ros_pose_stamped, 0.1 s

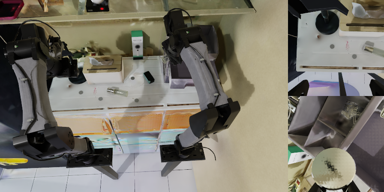R 349 -183 257, 58 -13 -80, -75 -47 -47, 33. L 273 269 250, 45 -1 -89, 3 -100 3, 92. Camera -178 -23 779, 52 -3 -85, -6 -100 0
right_pose: {position: {x: 0.3493, y: -0.1827, z: 0.2571}, orientation: {x: -0.805, y: 0.503, z: -0.296, w: 0.105}}
right_gripper: {position: 0.0331}
left_pose: {position: {x: 0.2728, y: 0.2686, z: 0.2501}, orientation: {x: 0.973, y: 0.016, z: 0.229, w: 0.009}}
left_gripper: {position: 0.0920}

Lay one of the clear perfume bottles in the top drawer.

right_pose: {position: {x: 0.3117, y: -0.2189, z: 0.2692}, orientation: {x: -0.788, y: 0.551, z: -0.242, w: 0.134}}
right_gripper: {position: 0.0271}
left_pose: {position: {x: 0.2728, y: 0.2685, z: 0.2502}, orientation: {x: 0.973, y: 0.016, z: 0.229, w: 0.010}}
